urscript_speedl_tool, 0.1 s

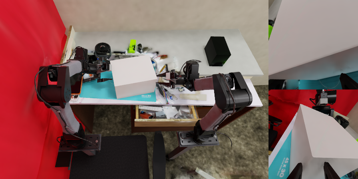R 140 737 495, -98 15 10, 3 -42 91, 37. L -135 766 571, 82 52 26, 1 44 -90, 92. Camera 861, 1 86 50, 100 -1 0

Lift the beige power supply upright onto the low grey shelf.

speedl(in_tool([0.003, 0.020, 0.024, 0.08, 0.05, 0.02]), a=5) # right
rq_move(152) # right
speedl(in_tool([0.001, 0.037, -0.030, 0.09, 0.11, -0.14]), a=5) # left
rq_move(2) # left
